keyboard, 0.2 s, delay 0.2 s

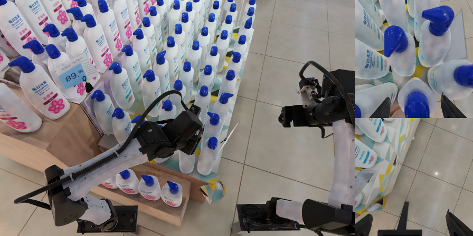R 384 592 374, 1 89 46, 100 -2 2, 92. L 27 654 343, 33 79 52, 84 0 -54, 62. Camera 895, -1 84 54, 100 2 0

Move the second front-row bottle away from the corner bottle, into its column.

L> f5
